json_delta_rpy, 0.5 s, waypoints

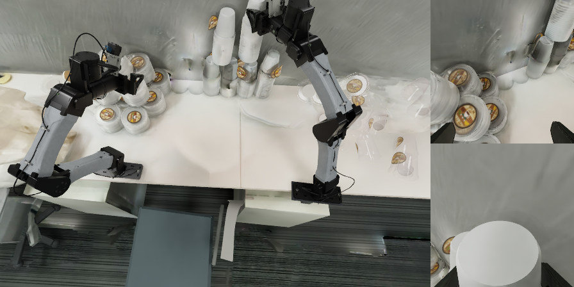R 481 -72 472, 80 60 -10, 60 -80 0, 70. L 249 340 358, 83 -29 -47, -34 -94 0, 91. Camera -272 -4 984, 42 3 -91, 11 -99 2

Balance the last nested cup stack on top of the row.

{"right": {"position": {"x": 9.8, "y": 14.3, "z": -32.6}, "rotation": {"roll": 0.6, "pitch": -1.4, "yaw": 0.5}, "grip": 0.44}, "left": {"position": {"x": 0.0, "y": -0.1, "z": 3.0}, "rotation": {"roll": -0.1, "pitch": -0.1, "yaw": -0.6}, "grip": 1.00}}
